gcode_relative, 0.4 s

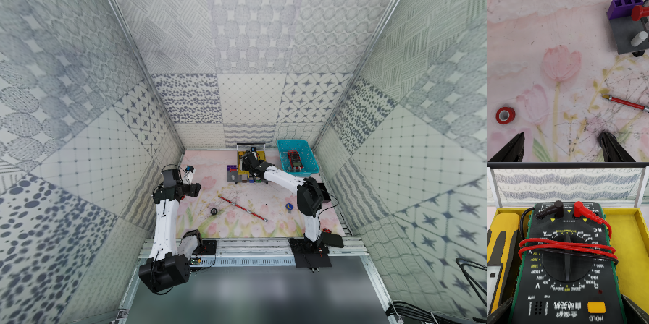R 460 -7 175, 79 0 -61, 0 -100 0, 85. L 266 331 212, 60 -12 -79, -20 -98 -1, 69. Camera -113 57 887, 63 -1 -77, -1 -100 0

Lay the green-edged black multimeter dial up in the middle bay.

T1 G91 G1 X-0.1 Y0.2 Z-0.1 A0.0 B0.0 C0.0 S44.8
T2 G91 G1 X0.0 Y0.0 Z0.0 A0.0 B0.0 C0.0 S69.7
